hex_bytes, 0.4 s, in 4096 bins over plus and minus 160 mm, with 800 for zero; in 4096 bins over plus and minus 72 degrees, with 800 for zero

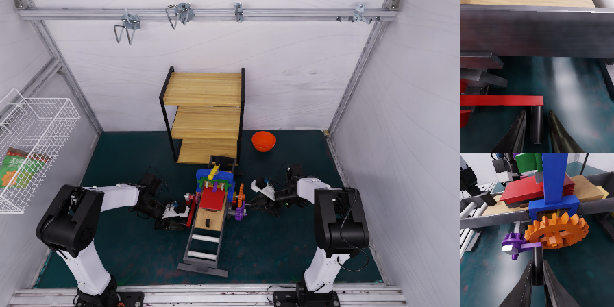R 85 795 442, -86 50 5, 16 16 97, 17. L -181 851 395, 72 69 -11, -15 -1 -99, 34. Camera 873, 0 75 66, 100 0 0

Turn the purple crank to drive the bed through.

88A7367B0800800800D4F800800800800800800A21
